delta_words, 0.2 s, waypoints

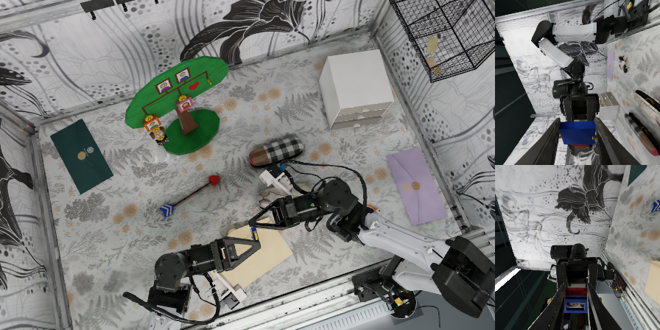R 19 855 122, -96 -1 -27, -3 100 6, 31. L 13 858 70, 97 0 25, -3 99 14, 46. Camera 1112, 0 96 28, 100 0 0

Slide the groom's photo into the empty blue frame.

R up 2 away 4 cw 1 open 18 L left 1 up 2 away 3 ccw 1 close 45
